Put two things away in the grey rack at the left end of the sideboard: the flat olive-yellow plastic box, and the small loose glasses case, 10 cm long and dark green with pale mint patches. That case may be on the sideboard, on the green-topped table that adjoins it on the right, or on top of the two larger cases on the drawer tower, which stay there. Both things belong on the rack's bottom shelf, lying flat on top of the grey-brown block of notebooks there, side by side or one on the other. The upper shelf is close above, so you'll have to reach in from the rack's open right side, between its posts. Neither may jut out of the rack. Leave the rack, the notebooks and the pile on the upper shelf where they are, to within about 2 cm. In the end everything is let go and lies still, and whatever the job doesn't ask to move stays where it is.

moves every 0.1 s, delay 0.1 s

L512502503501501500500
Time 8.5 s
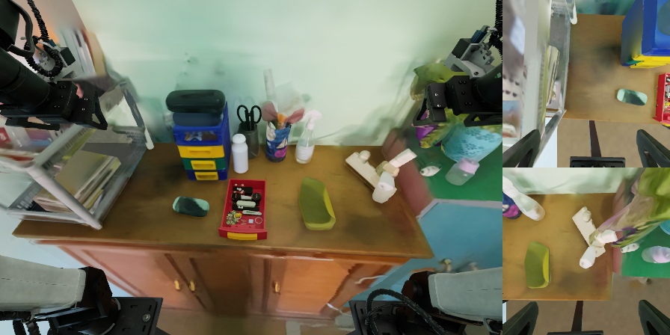C546 R591563343503588548600500495094 L412565345501590543600499499094

L524505506502501501500
L536507509504501501500
L539505509506500501500
L538501509509498501500
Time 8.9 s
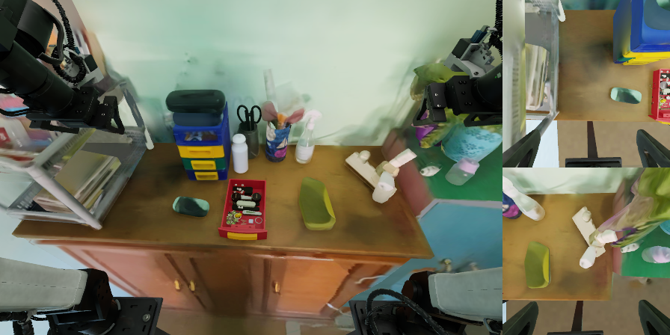C546 R591563343503588548600500495094 L423570347504591541600499493094

L523496508509496501500
L523497508509496500500
L527498509510496500500
L536501508510497500500
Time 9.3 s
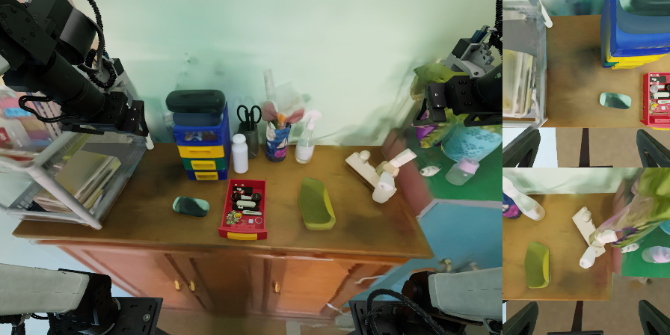C546 R591563343503588548600500495094 L433572349503589545600501492094

L526498507509497500500
L523497507510495499500
L527499508511495499500
L537503506511497500500
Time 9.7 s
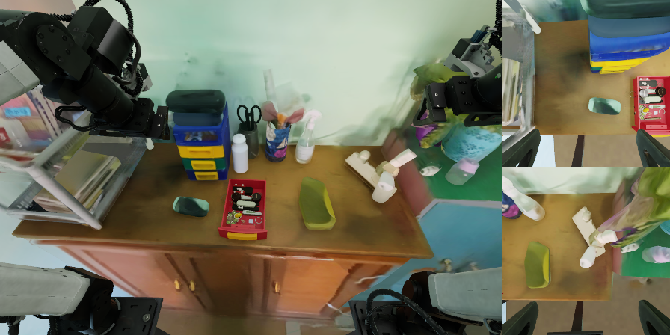C546 R591563343503588548600500495094 L444575350503587549600502490094

L526498506509497499500
L524498508510495499500
L527502509510495499500
L537508507510497500500
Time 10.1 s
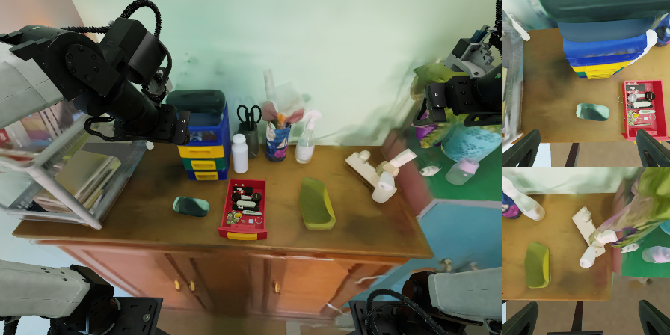C546 R591563343503588548600500495094 L453576349504584554599502489094

L528506507508497499500
L526506508508496499500
L529505507510495499500
L539509505510497499500
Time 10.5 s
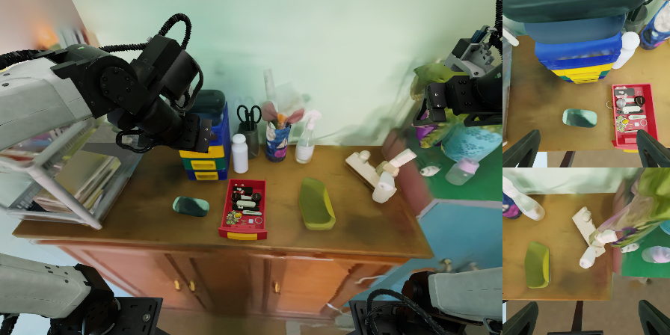C546 R591563343503588548600500495094 L464580349504581559599503488094

L528507505508497499500
L526506506509496499500
L529506504511495498500
L539510501511497499500
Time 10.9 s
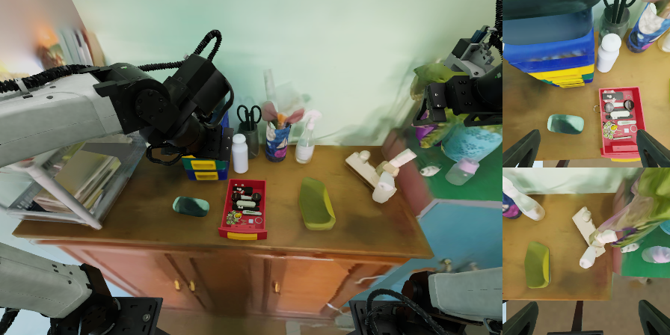C546 R591563343503588548600500495094 L475584348505577563599504487094

L528508502509497499500
L526507504509496498500
L528506502511495498500
L537510499512497498500
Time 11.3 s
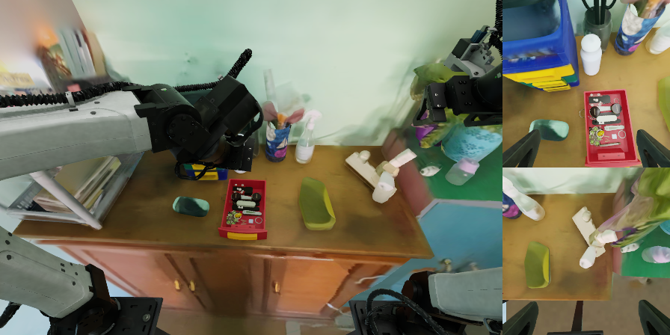C546 R591563343503588548600500495094 L485588347506573568599504487094

L528509499509497499500
L525508500510496498500
L527507500511496497500
L536511496512497498500
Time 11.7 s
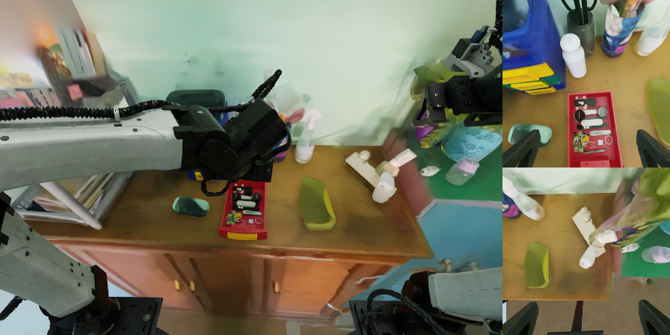C546 R591563343503588548600500495094 L495592345507569572599505486094

L527510498510497498500
L526509498510496498500
L528506498512496496500
L536510494513497497500
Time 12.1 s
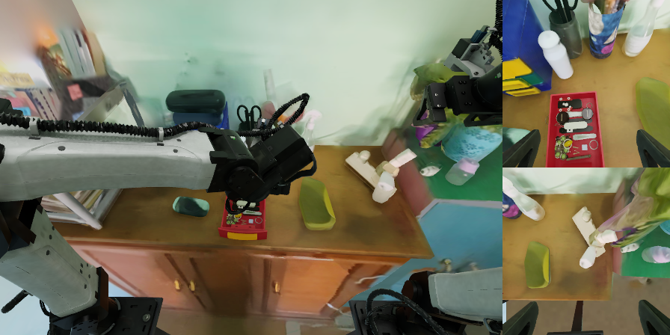C546 R591563343503588548600500495094 L505598342507564577599506486094

L528505496511498497500
L528502497511497496500
L531498497513497493500
L539504493514497494500
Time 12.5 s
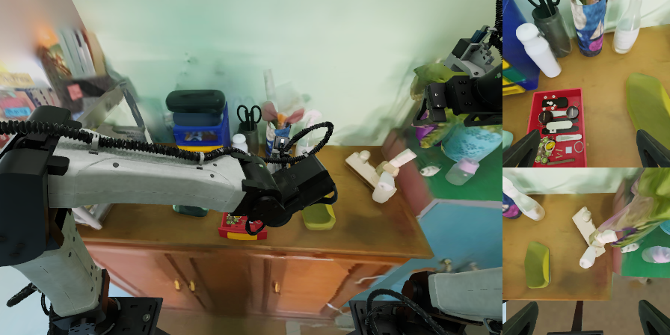C546 R591563343503588548600500495094 L513604339508559581599507485094

L531502494512498495500
L530501494512497494500
L531499495513497493500
L538504491514497493500
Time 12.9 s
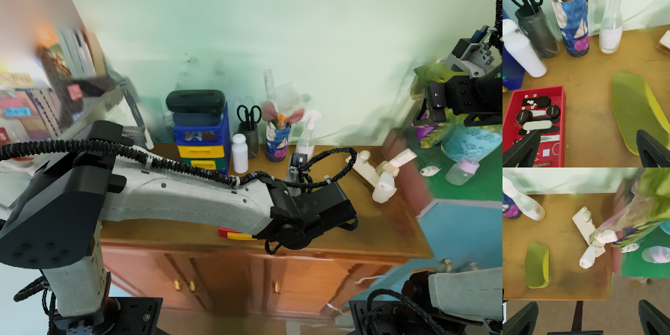C546 R591563343503588548600500495094 L523610336510552585599507484094

L529503492512498495500
L528504491512498495500
L527502492513497494500
L531504490513497493500
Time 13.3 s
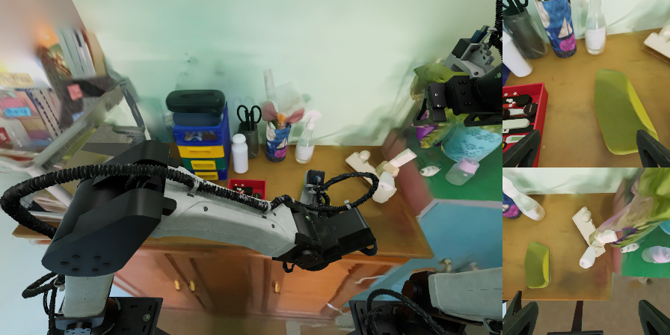C546 R591563343503588548600500495094 L532615332512545589598506484094

L527505489511498494500
L520504492510498495500
L516501496509497495500
L515501498509497495500
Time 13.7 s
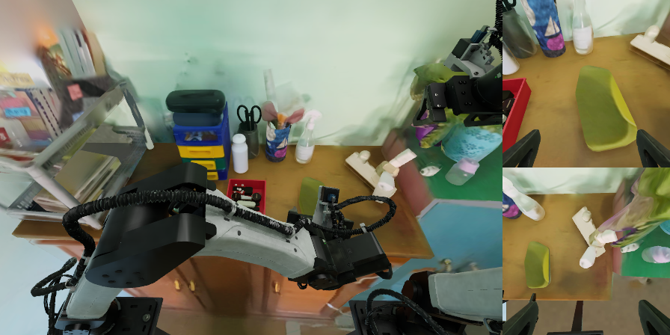C546 R591563343503588548600500495094 L538620328514539591598504483094

L513501497508497496500
L511501497507498497500
L509497498506498497500
L508497498505498497500
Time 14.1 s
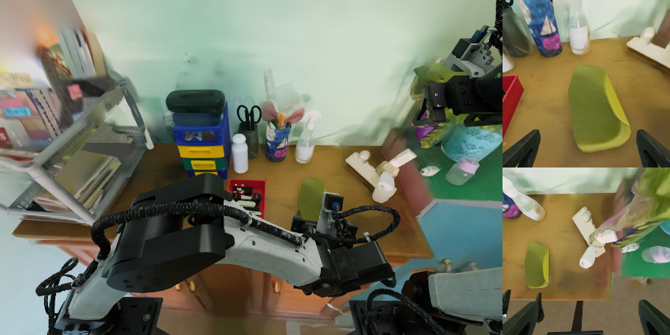C546 R591563343503588548600500495094 L541623327514535592599503483094

L507498499505498498500
L507501498505498498500
L507504498505498499500
L506502498505498499500
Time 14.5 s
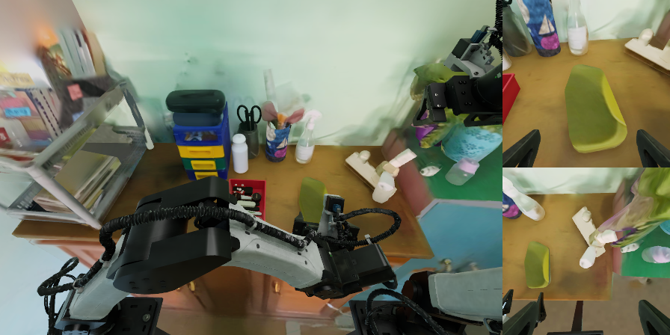C546 R591563343503588548600500495094 L542624327515534593599502484094

L505498499505498499500
L504495499504498499500
L504494499504499499500
L503495499504499499500
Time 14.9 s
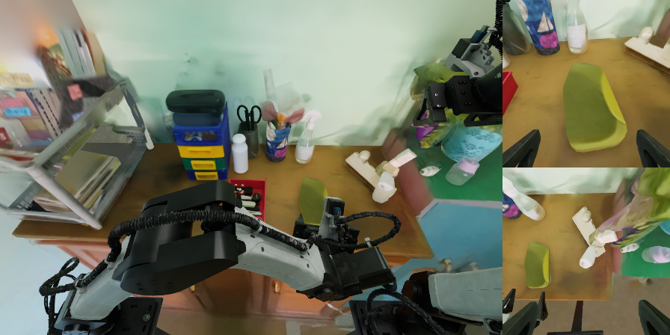C546 R591563343503588548600500495094 L542625327515533593599501484094

L503495499504499499500
L502496499504499500500
L501497499504498501500
L500497499504498502500
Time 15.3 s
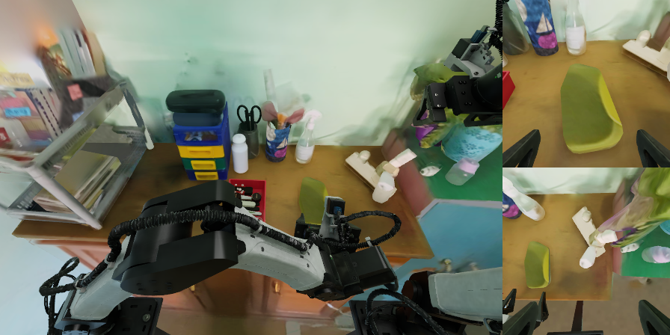C546 R591563343503588548600500495094 L543624327515533593599499484094

L500497498503498502500
L500498498503499502500
L500498498503499502500
L500498498503499502500
L500498498503499502500
L500498498503499502500
L500498498503499502500
L500498498503499502500
L500498498503499502500
L500498499503499502500
L500499500502499502500
hold
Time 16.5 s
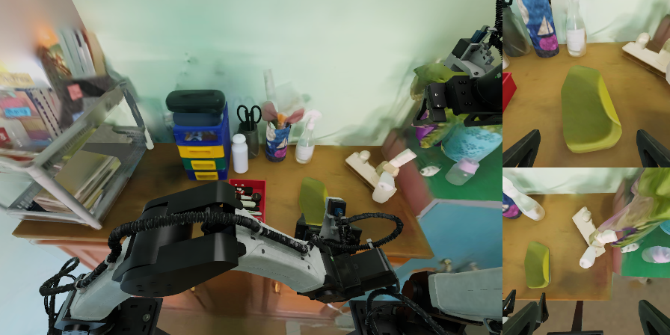C546 R591563343503588548600500495094 L543624327515531594599500485094

hold
hold
hold
hold
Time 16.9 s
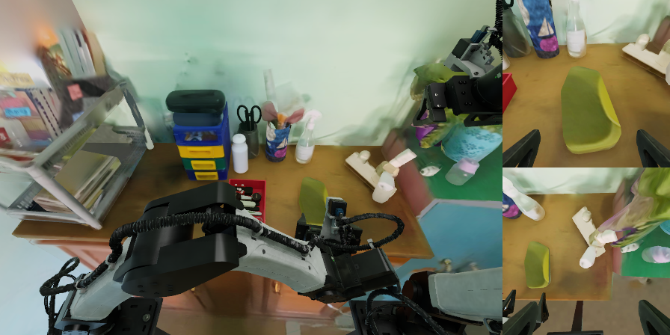C546 R591563343503588548600500495094 L543624327515530594599500485094

hold
hold
hold
hold
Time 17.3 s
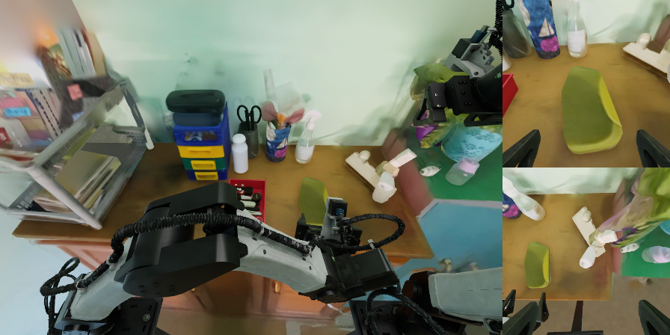C546 R591563343503588548600500495094 L543624327514530594599501485094

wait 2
L501502500
L501504500
L502508500
L503511500500501500500
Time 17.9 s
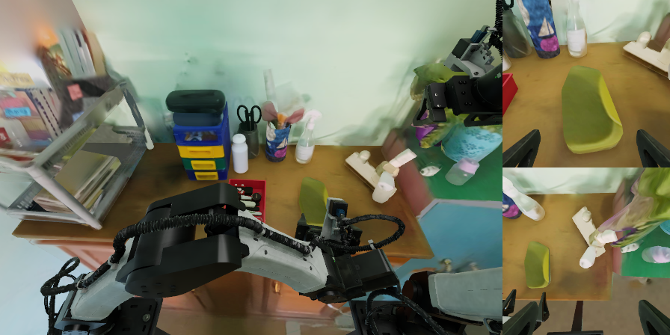C546 R591563343503588548600500495094 L543625327514531594599502485094

L504512501
L505511501500502497500
L506509503500502496500
L506509505500502496500
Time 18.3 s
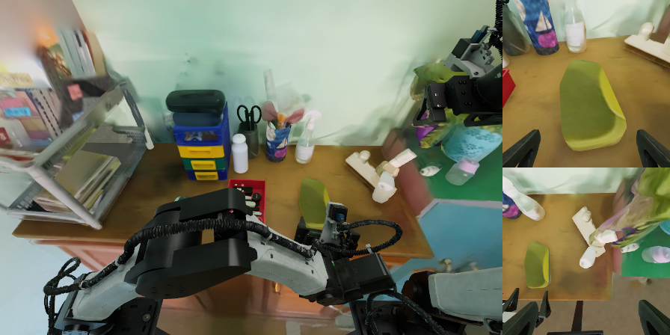C546 R591563343503588548600500495094 L544628327514530594599504484094

L503512508500501497500
L502515509
L501515510
L500514513499500497500
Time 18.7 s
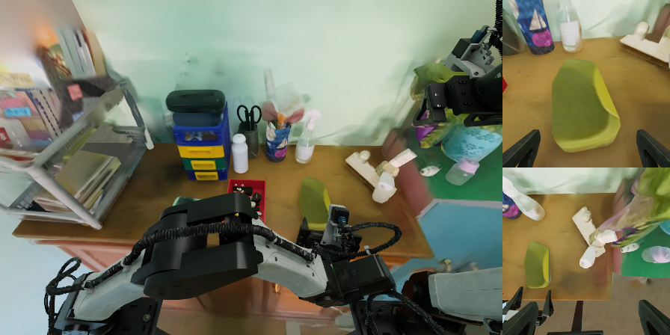C546 R591563343503588548600500495094 L546631327515529594598504483094

L500512514498500497500
L500511514498501497500
L501510512498501497500
L502509511498501497500
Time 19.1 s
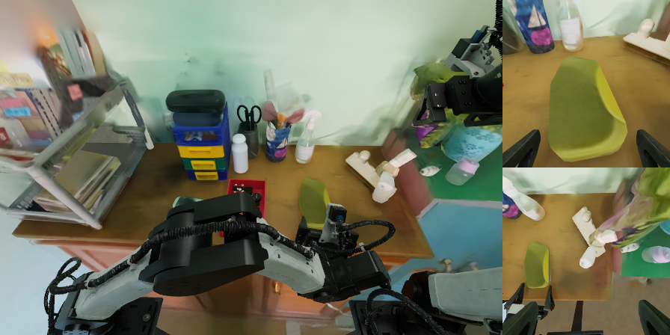C546 R591563343503588548600500495094 L546633330515528595599504484094

L502511511497502497500
L502510512497502497500
L502508510497502496500
L502506507498501497500
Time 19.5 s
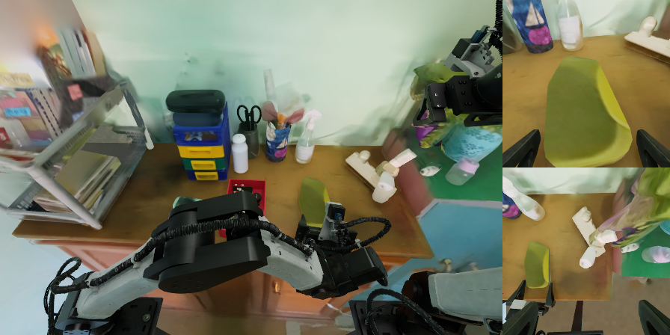C546 R591563343503588548600500495094 L546634333514528595599504484094

L502507504498502497500
L501506504498502497500
L502505504498501497500
L501505504497501497500
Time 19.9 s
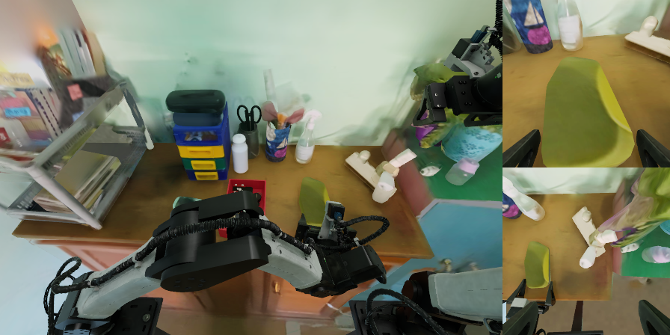C546 R591563343503588548600500495094 L546635333515528595599505483094

L501505503497501497500
L501504503497501497500
L501505504497501497500
L501505504497501497500
L501504504497501497500
L501504503497501497500
L501504504497501497500
L501504504497501497500
L501504504497501497500
L501505504497501497500
L501505504497501497500
L500504503498501497500
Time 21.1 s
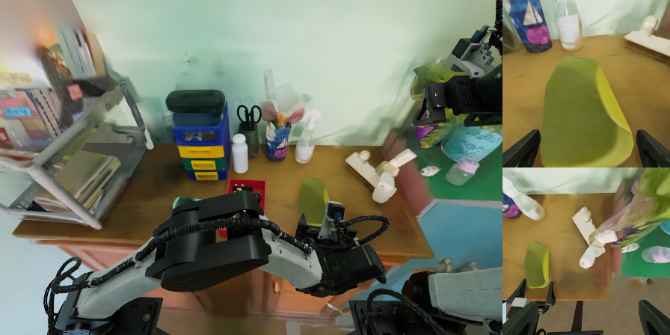C546 R591563343503588548600500495094 L546635333515529595598505483094

L500503503498501497500
L500503503498501497500
L500503503498501497500
L500503503498501497500
L500503503498501497500
L500503503499500497500
L500503503499500497500
L500503503499500497460
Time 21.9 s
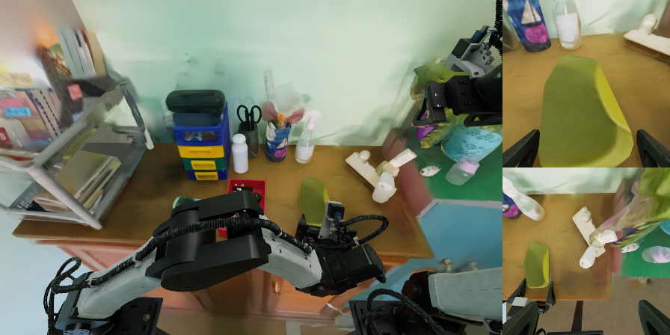C546 R591563343503588548600500495094 L546635333515529594598504483094

L500503503499500497460
L500503503499500497460
L500502503499500497460
L499502502499500498460
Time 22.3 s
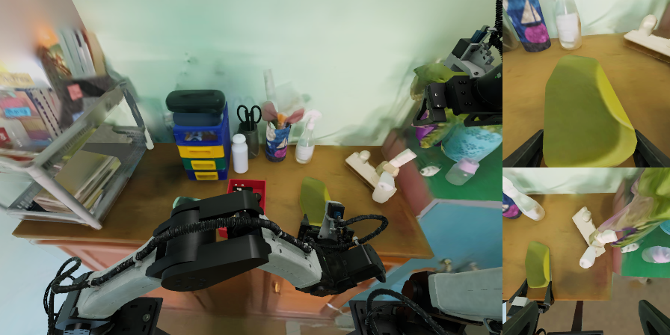C546 R591563343503588548600500495094 L546635333516529594598503483082

L499503501
L499503500
L499492500
L498482500
L490464498
L481446496500499500490
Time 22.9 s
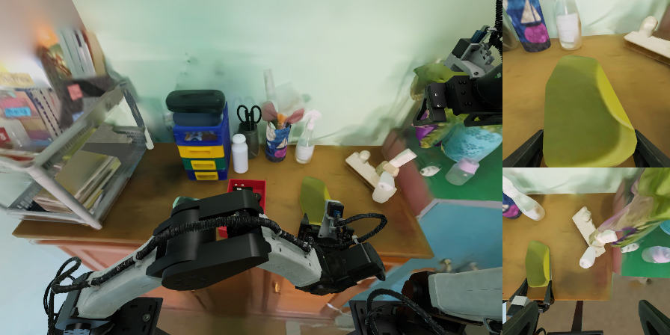C546 R591563343503588548600500495094 L546635334516530594598504483082

L465434493501497500490
L455427491503496498490
L450438490504495498490
L450451490504494500490
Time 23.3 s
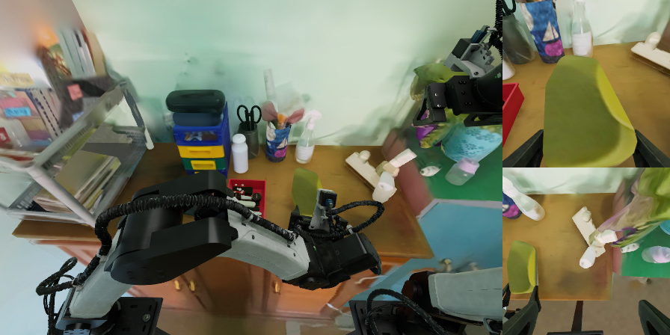C546 R591563343503588548600500495094 L534620332514530594599504484082

L453460491504494500490
L465469493504495501490
L463469492505496500490
L461468491505496499490
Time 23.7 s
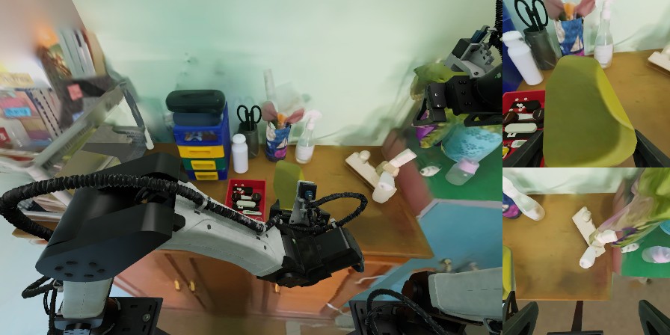C546 R591563343503588548600500495094 L524614331509529595599506488082

L452465490505496500490
L466466492505497498490
L465468492505496498490
L460473491505496499490
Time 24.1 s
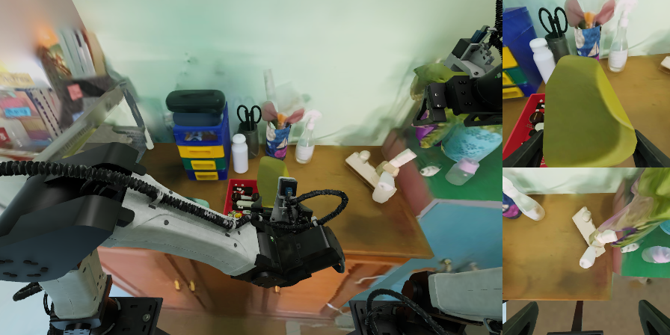C546 R591563343503588548600500495094 L513609330507528596599505491082

L450474490505496501490
L461475492505497500490
L462475493505497499490
L459478493505496499490
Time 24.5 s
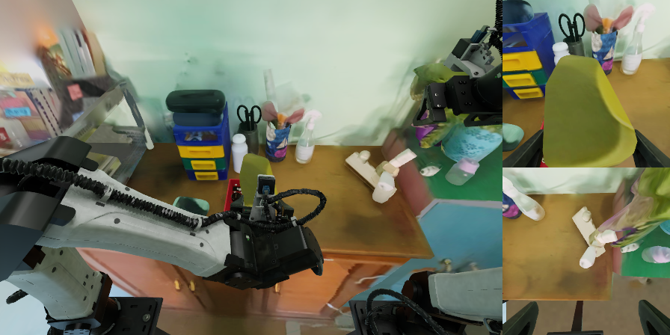C546 R591563343503588548600500495094 L503605329504527596600506494082

L449480493506496501490
L461480494506496500490
L460481495506496500490
L457482496505496500490
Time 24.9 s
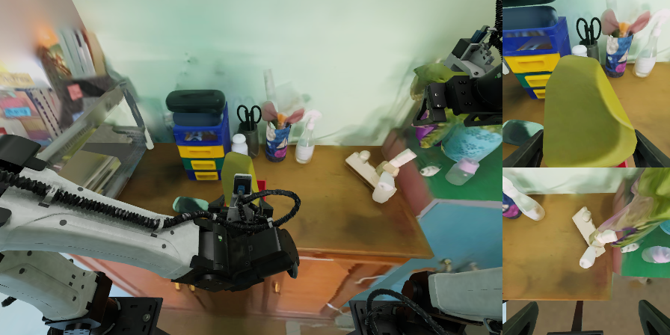C546 R591563343503588548600500495094 L492603328502525597600506497082

L447484496505495501490
L459483497505496500490
L459486497506495501490
L454489498506495502490
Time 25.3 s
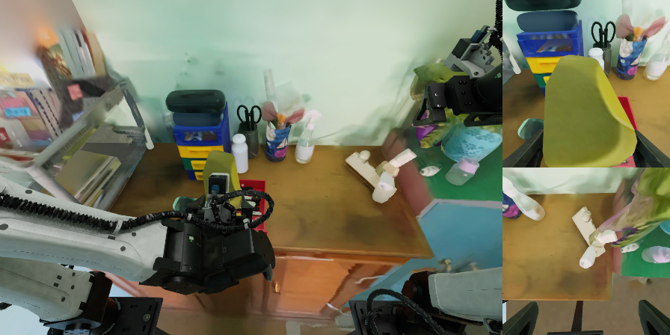C546 R591563343503588548600500495094 L481601327500524597600505499082

L445490499506494502490
L457488500506494501490
L458488501506493501490
L455492500505493502490
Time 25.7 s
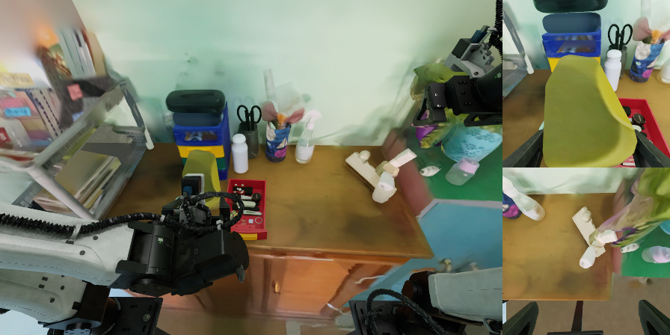C546 R591563343503588548600500495094 L470600327497522597600504503082

L448493500505492502490
L444493500506491502490
L444494501506490502490
L451496500505491503490
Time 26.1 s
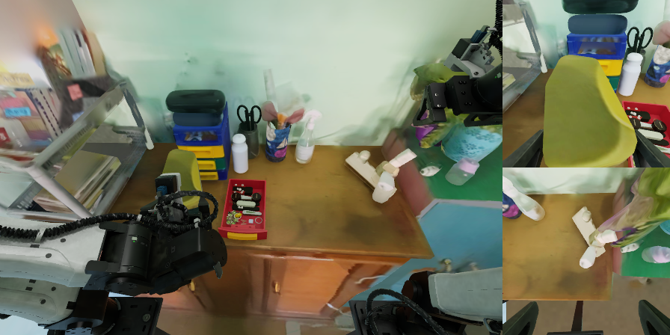C546 R591563343503588548600500495094 L456600327490521597599502510082

L452495501505489503490
L451496501504488504490
L455497501504489504490
L456496501504487504490
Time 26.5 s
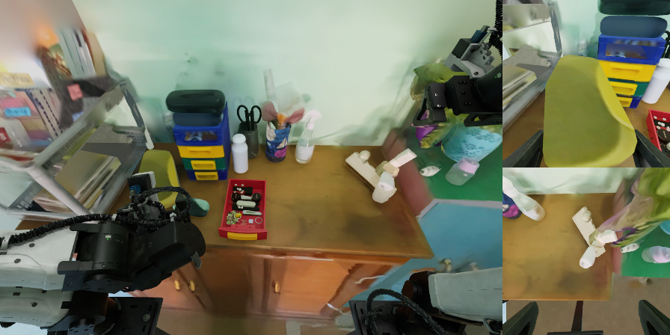C546 R591563343503588548600500495094 L443601329479520596598499521082

L458496502503486505490
L457495504501483505490
L459493505500483504490
L464492507499484504490
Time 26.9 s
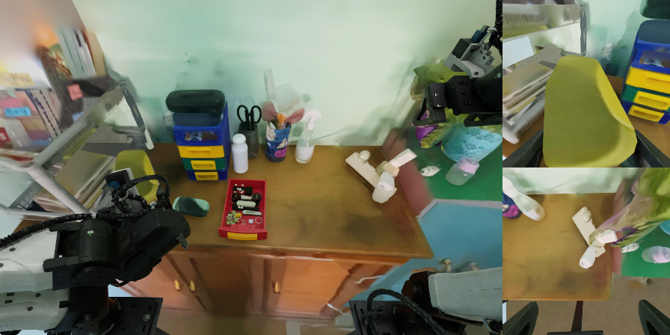C546 R591563343503588548600500495094 L431600331463519591592500538082

L469491508498485502490
L474491512499486500490
L477490514499486498490
L478487518500486496490
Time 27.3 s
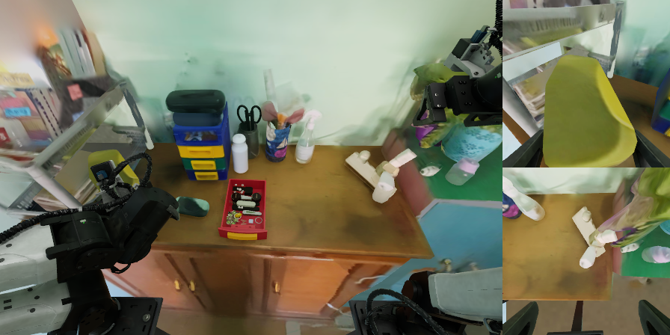C546 R591563343503588548600500495094 L420599334445521581583503556082

L479487521500487496490
L478487523501487495490
L477489524502488495490
L479492523503487495490
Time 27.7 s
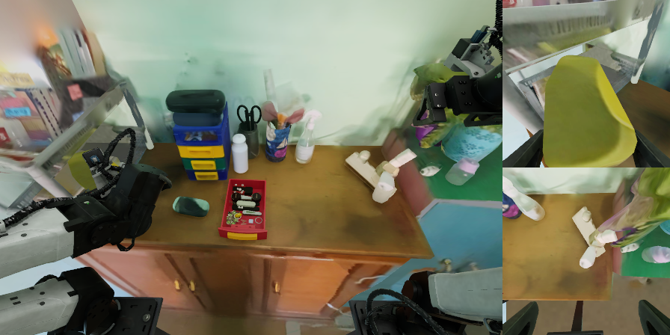C546 R591563343503588548600500495094 L410600339430525567570506571082

L482494521504488496490
L491492516506492496490
L494493514507492497490
L495495512508491497490
